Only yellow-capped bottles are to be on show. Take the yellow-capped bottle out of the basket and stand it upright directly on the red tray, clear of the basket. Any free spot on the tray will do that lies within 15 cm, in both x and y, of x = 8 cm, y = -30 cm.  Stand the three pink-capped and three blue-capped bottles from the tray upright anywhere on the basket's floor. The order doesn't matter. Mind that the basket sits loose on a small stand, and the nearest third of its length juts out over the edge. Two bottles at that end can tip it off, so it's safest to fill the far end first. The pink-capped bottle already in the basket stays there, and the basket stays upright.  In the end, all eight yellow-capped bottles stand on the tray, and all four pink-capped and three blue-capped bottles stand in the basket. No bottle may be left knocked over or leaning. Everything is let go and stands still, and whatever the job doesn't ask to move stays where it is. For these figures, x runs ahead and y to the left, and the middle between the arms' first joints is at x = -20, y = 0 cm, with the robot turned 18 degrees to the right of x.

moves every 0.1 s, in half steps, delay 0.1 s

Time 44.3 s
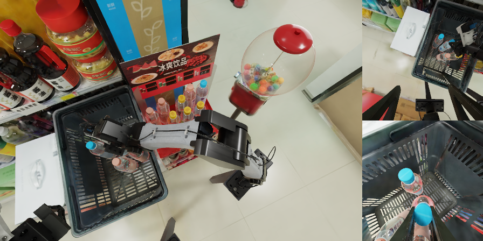C569 R429662292434574515522500598028 L426604230470590532573500569092

R488490492501500506490
R490496493501498503490
R493502493
R493508493499500502490
R496508492
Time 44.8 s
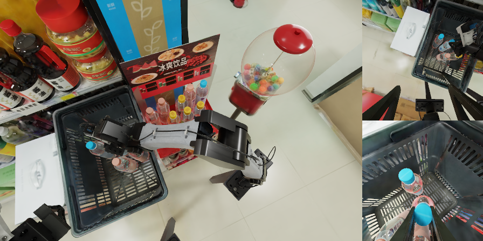C569 R429662292434573515521500598028 L426604230470590532573500569092

R496508492
R496508492
R496508492
R496508492
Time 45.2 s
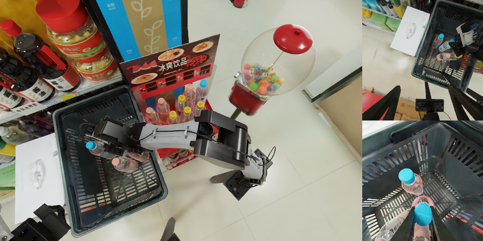C569 R429662292433573515521500598028 L426604230470590532573500569092

R494508494
R496508495
R496508495
R496508495
R496508495
R496508495
R496508495
R498508496
R498506496
R499506497
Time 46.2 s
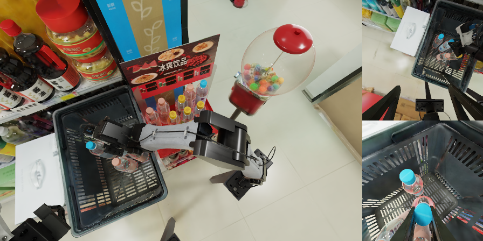C569 R429662291433572515522500598028 L426604230470590532573500569092

R499506497
R499500497500498500523
R499494497500498500523
R503482495500498500515
R503466495
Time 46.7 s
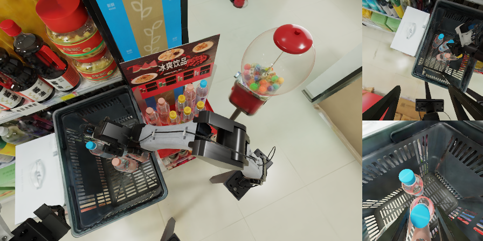C569 R428663291433572515522500598049 L426604230470590532573500569092

R516444491
R524420489
R547386498503500509500
R569360508504502515500
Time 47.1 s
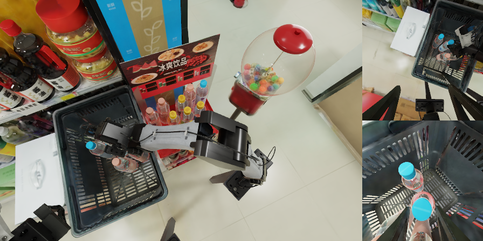C569 R432662290436576514521500598050 L426604230470590532573500569092

R579372521503504517500
R579400533504506515500
R583430545503508509500
R559452537503506507500
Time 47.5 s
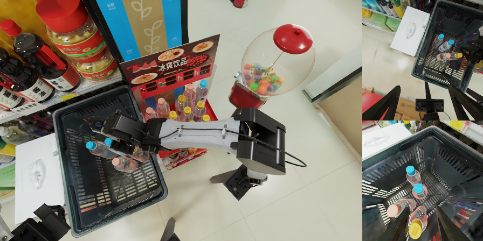C569 R443647292432571517524500597050 L426604230470590532573500569092

R558452536503504509500
R565452536505504511500
R580452546505506511500
R559450537505504511500
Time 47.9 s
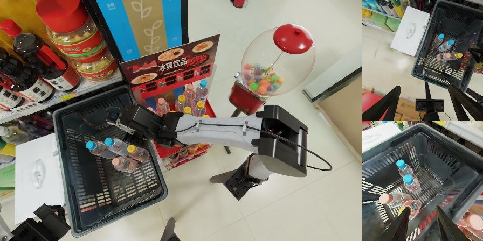C569 R454646297433571520529501596050 L426604230470590532573500569092

R558456536507504512500
R565464536507506512500
R582470542507508512500
R563466535508506510500
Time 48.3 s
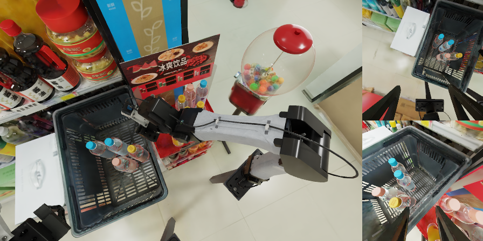C569 R464644304431568524535501594050 L426604230470590532573500569092

R562466534508506510500
R566470534508506510500
R581474541508510510500
R563472532508506510500
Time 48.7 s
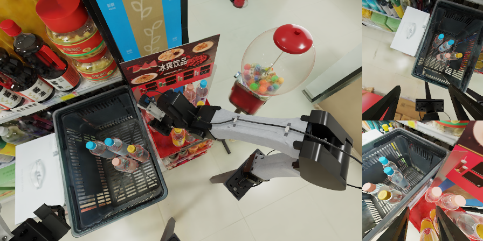C569 R475644310431566530541501591050 L426604230470590532573500569092

R562474529508506510500
R567478533508508510500
R578480537508510510500
R561476528509508508500
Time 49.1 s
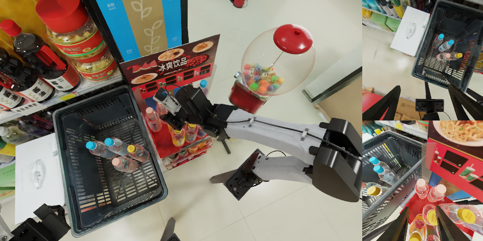C569 R486644316431563536548502588050 L426604230470590532573500569092

R562478526509508508500
R567480530509510508500
R579482536509514508500
R560480525510508507500
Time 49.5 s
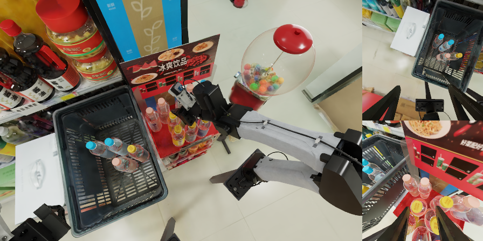C569 R497644322433560543556502583050 L426604230470590532573500569092

R560482525510510507500
R567484530510512507500
R578486535510518507500
R560484525509512504500
